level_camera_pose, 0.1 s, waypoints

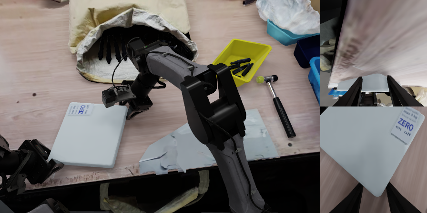R -99 684 349, -50 81 -30, -49 2 87, 50. L -295 680 183, 30 91 28, -72 3 69, 54. Camera 698, 2 88 47, 100 -2 0
R475671337450581470451502587050 L426670296530591528428503569054

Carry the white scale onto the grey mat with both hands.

R477661334441574468455502589048 L434661301540585533431504573051
